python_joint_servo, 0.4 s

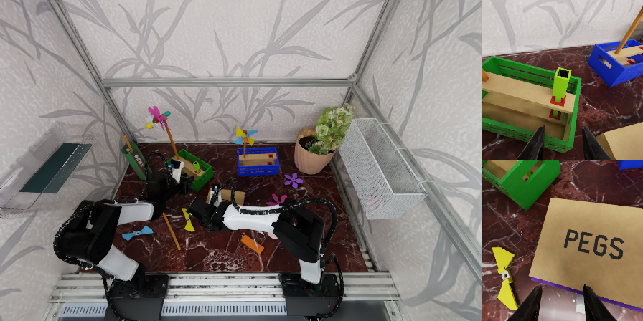R joints 65 107 71 -27 29 57, 257 50 97, 61 14 -78, 6 -99 -14, 42. L joints -13 91 33 36 12 -3, 407 175 126, 83 -41 -38, -38 -91 13, 35. Camera -134 -61 878, 65 0 -76, -1 -100 0
right.servo_j([1.139, 1.865, 1.242, -0.479, 0.508, 0.992])
right.gripper.move(0.042)
left.servo_j([-0.222, 1.595, 0.573, 0.625, 0.207, -0.060])
left.gripper.move(0.035)

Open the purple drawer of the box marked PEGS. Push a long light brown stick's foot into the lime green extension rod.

right.servo_j([1.210, 1.940, 1.291, -0.723, 0.501, 1.292])
left.servo_j([-0.286, 1.465, 0.600, 0.277, -0.008, -0.232])
